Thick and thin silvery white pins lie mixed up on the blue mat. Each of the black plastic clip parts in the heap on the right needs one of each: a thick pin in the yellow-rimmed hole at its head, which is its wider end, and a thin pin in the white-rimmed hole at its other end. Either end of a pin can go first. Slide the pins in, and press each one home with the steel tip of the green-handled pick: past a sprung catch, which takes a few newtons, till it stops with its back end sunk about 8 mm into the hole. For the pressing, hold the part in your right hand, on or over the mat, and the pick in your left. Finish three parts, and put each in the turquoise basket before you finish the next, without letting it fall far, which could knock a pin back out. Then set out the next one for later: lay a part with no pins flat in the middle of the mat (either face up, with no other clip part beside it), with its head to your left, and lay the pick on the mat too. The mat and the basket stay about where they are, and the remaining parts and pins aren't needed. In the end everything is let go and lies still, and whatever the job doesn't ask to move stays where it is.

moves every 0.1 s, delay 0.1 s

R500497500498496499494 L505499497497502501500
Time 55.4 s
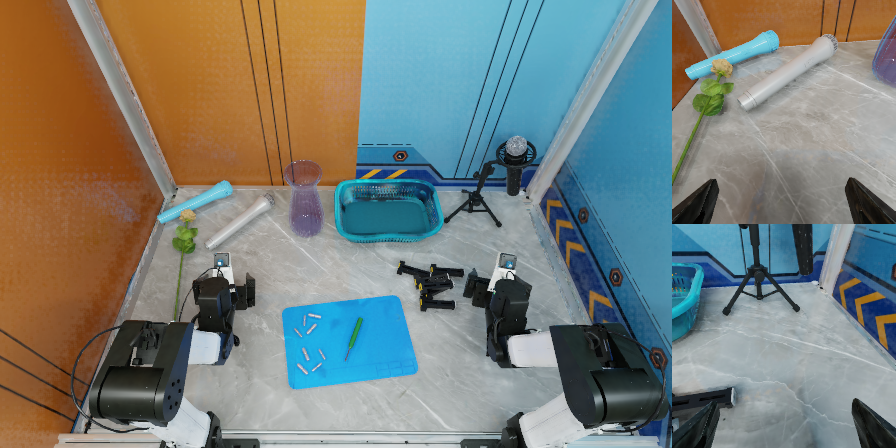C551 R599705380527535590596493474094 L435709381486541590599511511094

R499493500495492497494 L510497495494504501500
R499487500492486495489 L517494491490506502490
R499481501490482493491 L523491489488509503490
R495483501487478492487 L525493487485510503488
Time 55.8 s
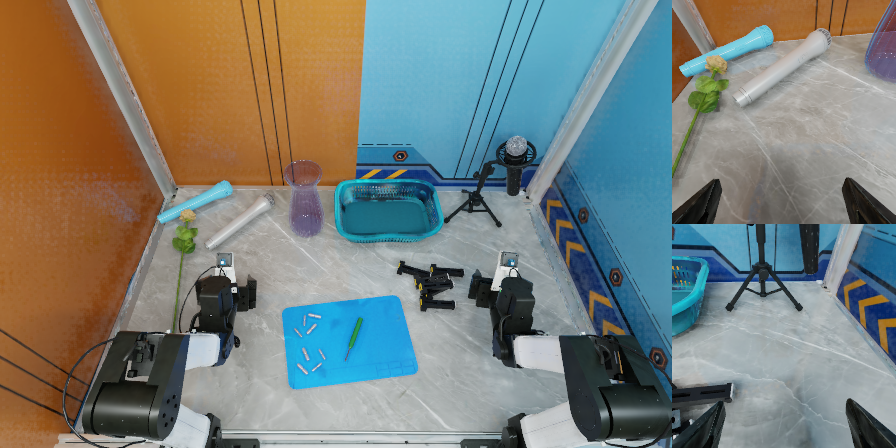C551 R600704380523537590597491479086 L437708379488545589599511508089

R491491499484475491491 L525499483481510504493
R485500496482474491490 L525503480479511505490
R483504493481473491494 L526504478478511505494
R479505491482473492493 L525503477479511505491
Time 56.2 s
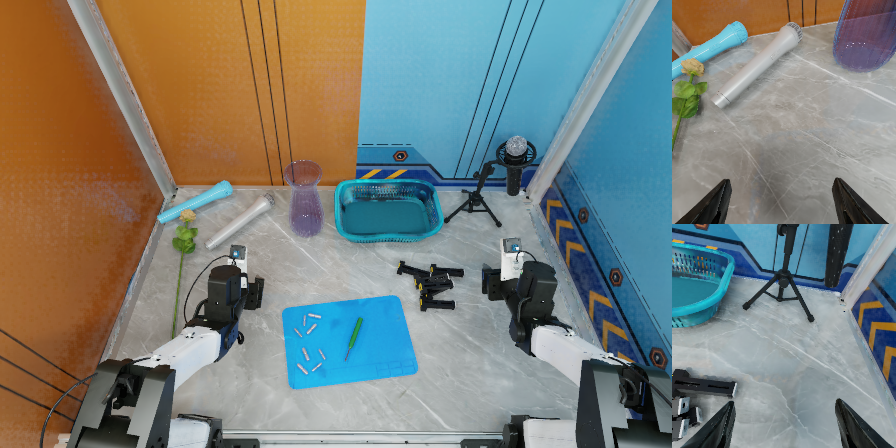C551 R600696381508546589598480502070 L446703377496555583599514495073

R478504490483473492495 L525502477479511505493
R476504489484474492493 L524501477479511505490
R476505488484474492495 L524500477480511505493
R477506488484475492494 L523501476480511505490
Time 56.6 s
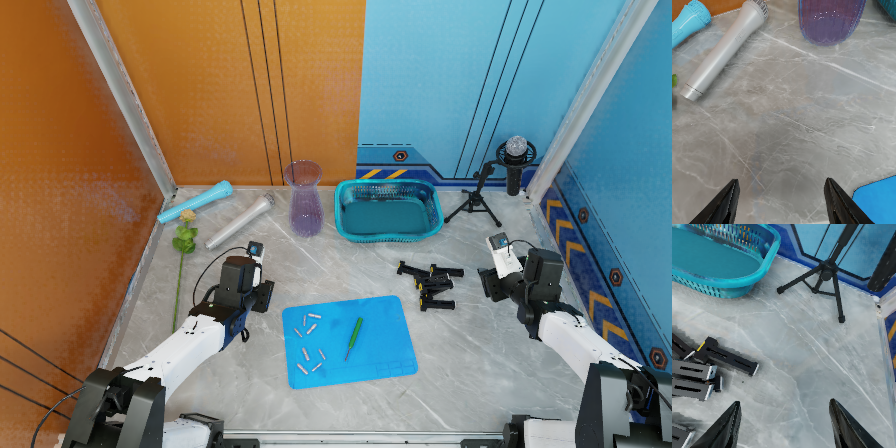C551 R595696380492558581592474528062 L454701372502569573597516482061

R476509488483475492500 L523505475480511505493
R476511487482474492494 L522510475479511505491
R475511485482474492495 L522514475479511505494
R474509484482474493493 L522515475479511505491
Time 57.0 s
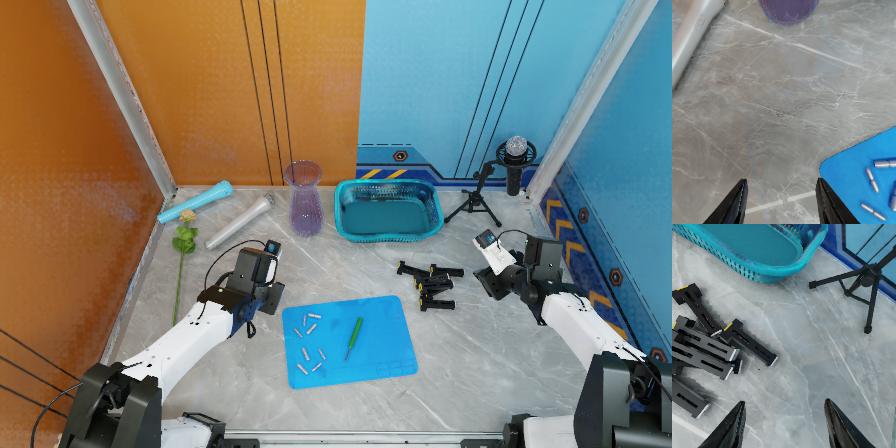C551 R590696380482570569581471551055 L462701368506580560594516469049

R473508483483474493495 L523514476480511504494
R474508483482474493494 L523513477481511504491
R475509482482474493500 L523513477481511504493
R476508481482475493494 L523513477481511504490
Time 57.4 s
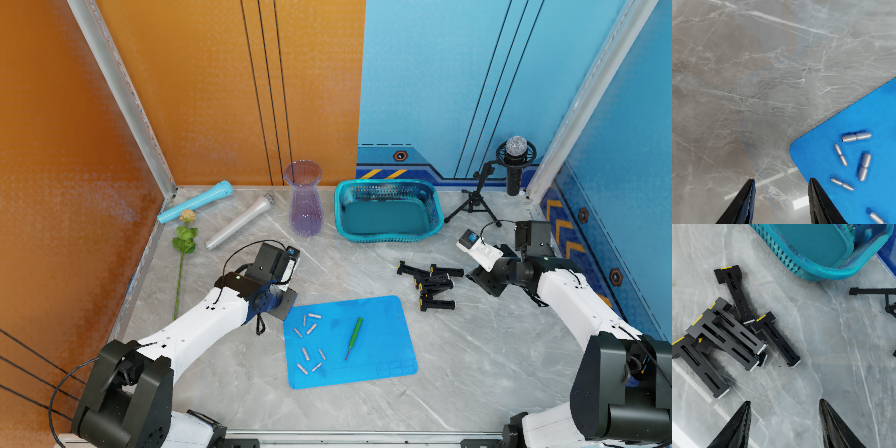C551 R584697379474580554564473572048 L470705363509589545589512457038

R476508480482475493495 L523512476481511504494
R477507479482475493493 L522512476481511504491
R478507479481475493495 L522511475481512504494
R480507478481476492494 L521511475480512504491
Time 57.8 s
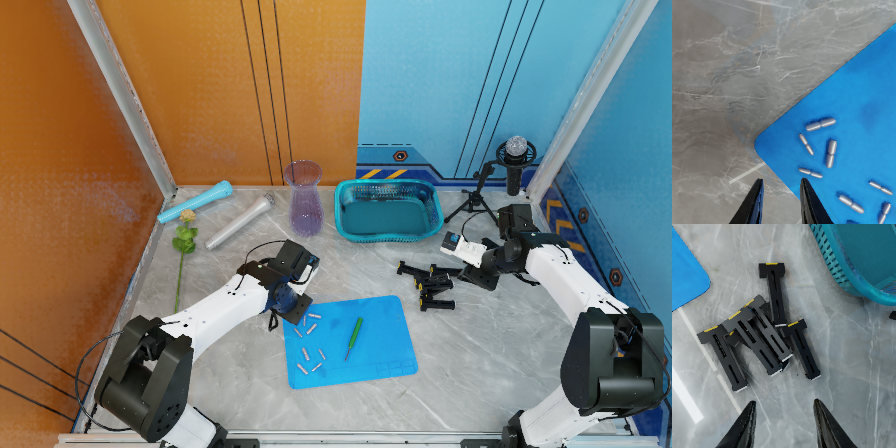C551 R578698378471588538545478586041 L478708359510595531585508448028

R482507477481477492500 L521511475480511504494
R489506478484483493500 L513508479485508504500
R491507477484483493495 L505505483489505503500
R492508478483482492495 L498501486493503502500
